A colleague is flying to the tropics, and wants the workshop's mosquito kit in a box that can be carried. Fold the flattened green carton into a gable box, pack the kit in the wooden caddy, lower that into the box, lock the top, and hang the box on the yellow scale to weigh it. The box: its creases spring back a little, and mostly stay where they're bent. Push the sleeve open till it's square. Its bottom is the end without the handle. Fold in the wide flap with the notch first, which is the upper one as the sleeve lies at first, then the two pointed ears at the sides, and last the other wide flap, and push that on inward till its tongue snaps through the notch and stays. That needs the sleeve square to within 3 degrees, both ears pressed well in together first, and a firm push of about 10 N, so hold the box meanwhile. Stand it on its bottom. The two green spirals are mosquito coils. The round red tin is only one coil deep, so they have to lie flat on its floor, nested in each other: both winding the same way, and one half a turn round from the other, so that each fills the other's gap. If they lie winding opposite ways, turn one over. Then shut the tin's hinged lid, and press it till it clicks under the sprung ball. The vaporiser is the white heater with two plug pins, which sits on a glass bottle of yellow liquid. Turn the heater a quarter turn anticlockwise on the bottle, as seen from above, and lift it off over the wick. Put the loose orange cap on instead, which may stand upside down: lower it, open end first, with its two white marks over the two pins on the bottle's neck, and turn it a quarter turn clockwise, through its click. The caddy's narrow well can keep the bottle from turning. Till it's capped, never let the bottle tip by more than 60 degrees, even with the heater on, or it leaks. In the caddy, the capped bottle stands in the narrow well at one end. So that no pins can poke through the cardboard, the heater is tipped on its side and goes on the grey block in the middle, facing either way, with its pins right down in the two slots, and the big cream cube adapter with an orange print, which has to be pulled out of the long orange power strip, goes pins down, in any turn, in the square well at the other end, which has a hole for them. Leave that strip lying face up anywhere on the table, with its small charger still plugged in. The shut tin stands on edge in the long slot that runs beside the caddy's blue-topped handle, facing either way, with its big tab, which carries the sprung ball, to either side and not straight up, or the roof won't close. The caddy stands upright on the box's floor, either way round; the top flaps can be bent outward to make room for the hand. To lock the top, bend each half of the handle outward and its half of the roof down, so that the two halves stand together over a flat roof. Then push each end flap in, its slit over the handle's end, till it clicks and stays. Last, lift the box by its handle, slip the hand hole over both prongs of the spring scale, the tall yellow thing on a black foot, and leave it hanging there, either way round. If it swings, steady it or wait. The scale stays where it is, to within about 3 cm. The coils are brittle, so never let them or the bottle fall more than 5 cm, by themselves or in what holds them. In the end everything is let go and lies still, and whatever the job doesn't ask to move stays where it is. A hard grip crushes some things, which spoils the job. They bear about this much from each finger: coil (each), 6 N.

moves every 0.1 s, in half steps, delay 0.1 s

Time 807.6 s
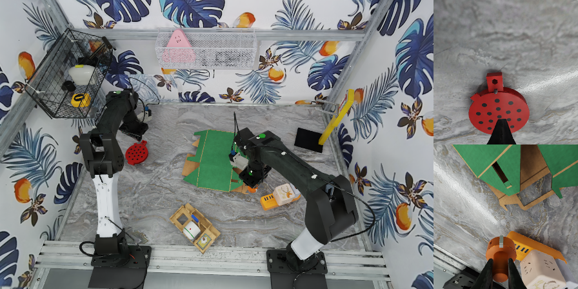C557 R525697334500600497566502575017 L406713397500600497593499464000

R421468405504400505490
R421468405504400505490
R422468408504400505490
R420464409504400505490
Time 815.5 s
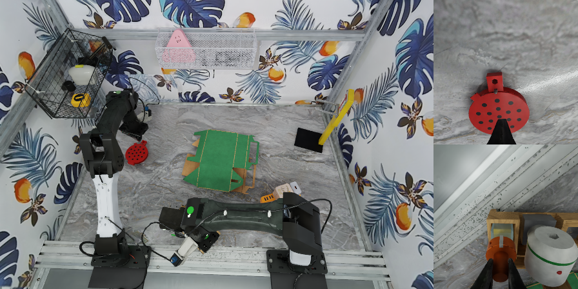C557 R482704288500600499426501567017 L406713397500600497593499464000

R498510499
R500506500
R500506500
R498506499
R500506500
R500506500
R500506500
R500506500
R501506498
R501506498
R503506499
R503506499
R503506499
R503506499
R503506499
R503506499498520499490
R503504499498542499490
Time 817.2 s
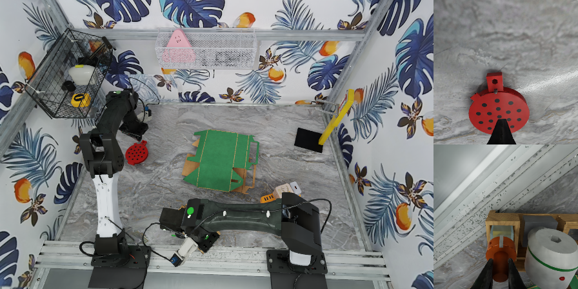C557 R482705288500600499426501568017 L406713397500600497593499464000

R503504499498564499490
R503504499499580497490
R503504499498590499490
R504504500498594499490
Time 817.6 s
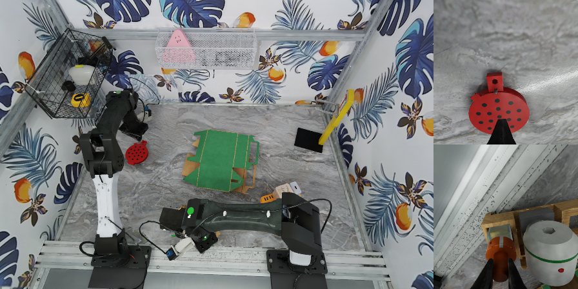C557 R482705289499600499446500584017 L406713397500600497593499464000

R504504500498596499490
R504504500496598498490
R505504498496598498490
R507504499496596498490
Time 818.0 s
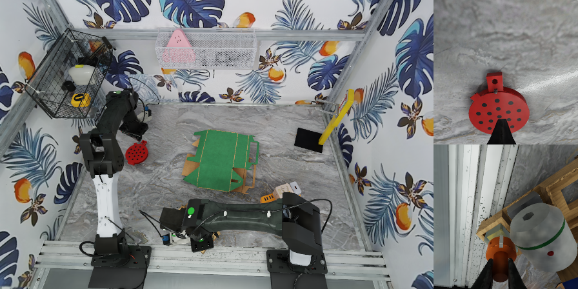C557 R481705289498600501486499599017 L406713397500600497593499464000

R507504499496594498490
R507504499496592498490
R505504498496588498490
R505504498496586498490
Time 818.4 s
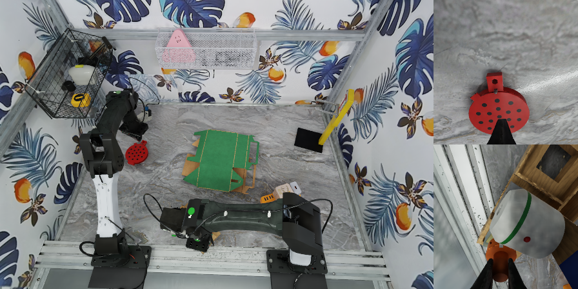C557 R481705290499600502527499596017 L406713397500600497593499464000

R505504498496584498490
R506504497496582498490
R506504497496574498490
R506504497496566498490
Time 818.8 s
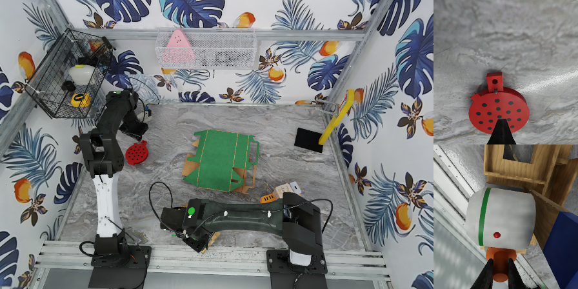C557 R482705290499600502560499580017 L406713397500600497593499464000

R506504497496546498490
R506504497496530498490
R505504496498518499490
R505504496498514499490
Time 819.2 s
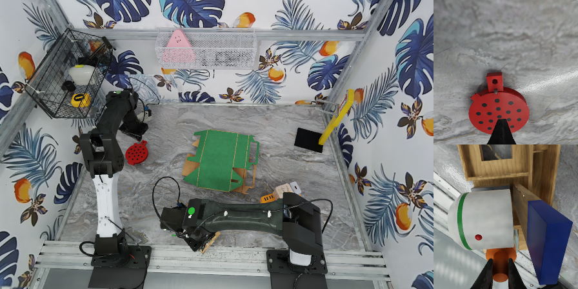C557 R482705290499600502575499567017 L406713397500600497593499464000

R505504496496510498490
R505504496496508498490
R505504496496508498490
R505504496496508498490
R505504496496508498490
R505504496496508498490
R505504496496508498490
R505504496496508498490
R505504496496508498490
R505504496496508498490
R505504496496508498490
R505504496496508498517
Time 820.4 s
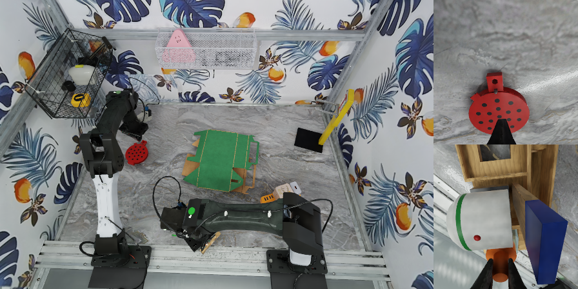C557 R482705290499600503576499565017 L406713397500600497593499464000

R505502496496508498517
R505500496498508499513
R497492501
R496458503
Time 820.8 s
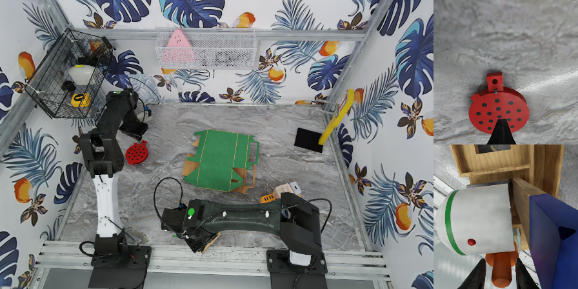C557 R482707289500600500578500563032 L406713397500600497593499464000

R496428503
R520412522503518504507
R546412541503538504507
R592440565500564500514
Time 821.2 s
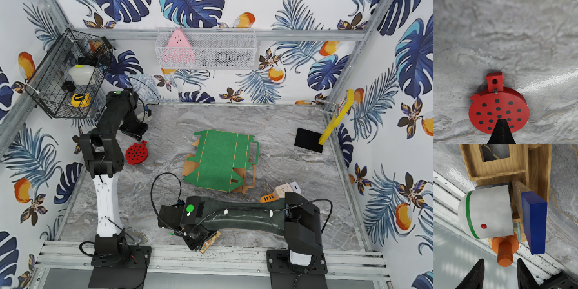C557 R482700290499600500581500559037 L406713397500600497593499464000

R616460585501584498511
R631482586499596497515
R629492581499598497510
R625492576501598498515
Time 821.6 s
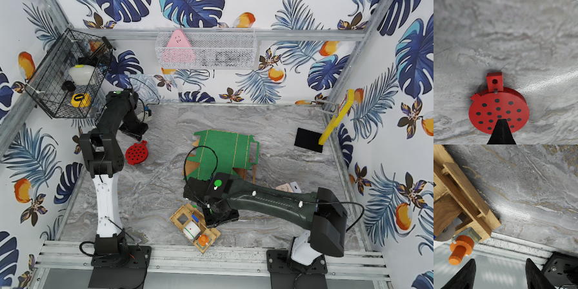C557 R500695304500600500598500519056 L406713397500600497593499464000

R624490574502598501510
R625490567504598502512
R628492562503598499507
R627494555503596499508
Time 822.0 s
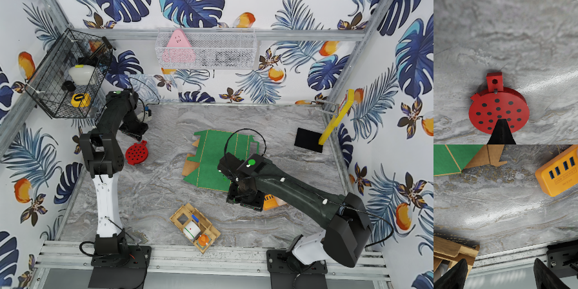C557 R521696317501600499593499464072 L406713397500600497593499464000

R626496552503596499500
R623496546501592498500
R618494543503590499500
R596494533503572499500
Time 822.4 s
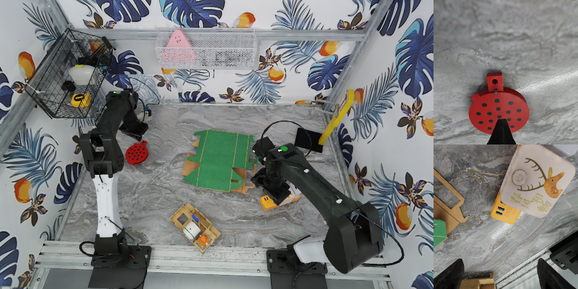C557 R542696327501600498561498421078 L406713397500600497593499464000

R577494526503558499500
R542494516503532499500
R518494509503516499500
R505492507503506499500
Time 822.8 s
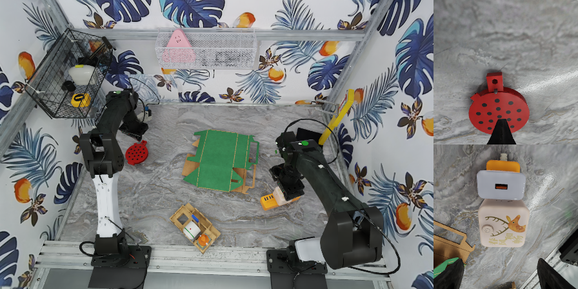C557 R554697330500600498534498406078 L406713397500600497593499464000

R503492506
R503492506
R503492506
R503492506
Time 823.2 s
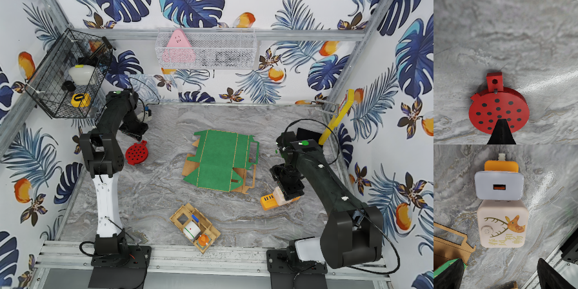C557 R554697330500600497533498406078 L406713397500600497593499464000

R503492506
R503492506
R504496505
R504498502
hold
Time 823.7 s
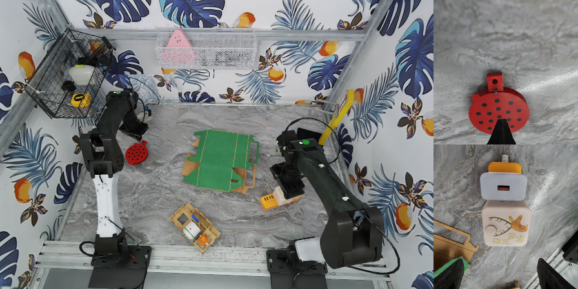C557 R554696331500600499532499405078 L406713397500600497593499464000

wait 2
R522518501
R538530502
R538538500499498497500
R522546496499494497500
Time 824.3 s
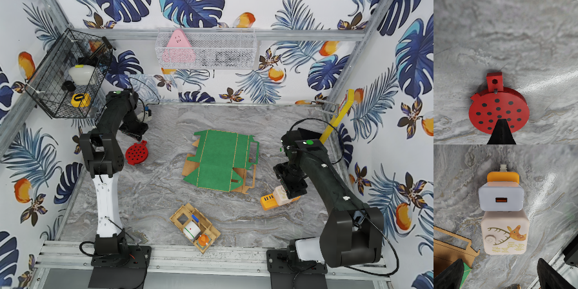C557 R558697331500600499530499404078 L406713397500600497593499464000

R507546499501492498500
R503546499500494500500
R504538502
R502534501
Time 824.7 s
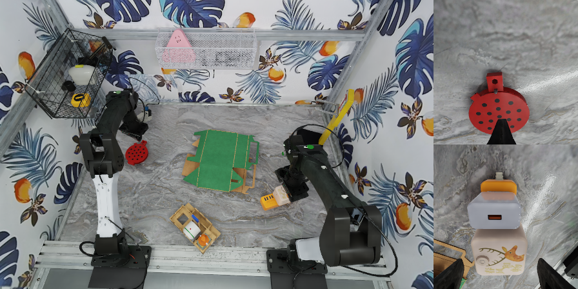C557 R560703331501600499531499405078 L406713397500600497593499464000

R500530500
R499532497
R500532496
R500532496
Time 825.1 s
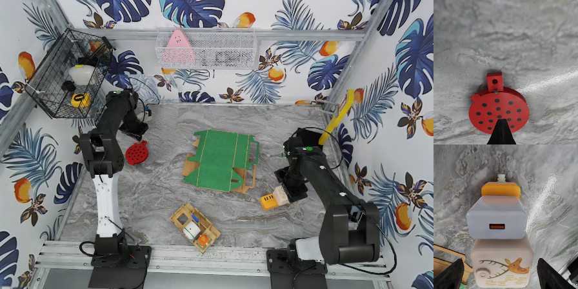C557 R560706332501600500531500405078 L406713397500600497593499464000

R500528496
R500522496
R499518493
R500514491
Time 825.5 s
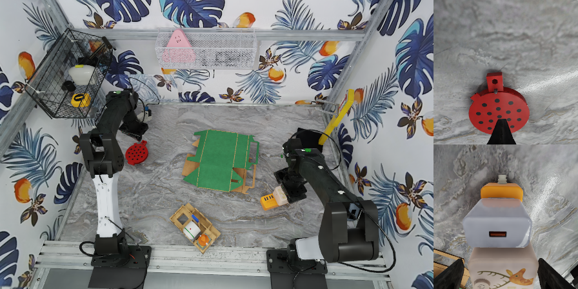C557 R560708332501600500531500405078 L406713397500600497593499464000

R500514491
R500514491
R500514491
R500512491
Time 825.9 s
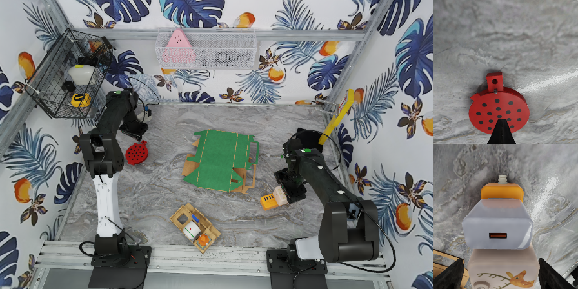C557 R560709332501600500531500405078 L406713397500600497593499464000

R500506496
hold
hold
hold
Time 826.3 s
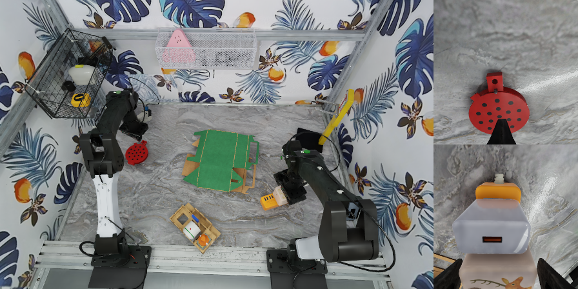C557 R560710331501600499532499405078 L406713397500600497593499464000

R498500499500500500467 L509466491507496492514
R498500499500500500467 L518432483510492485507
R500500500500500500483 L549418456529480463515
R499500497500500500488 L579410438546468443509
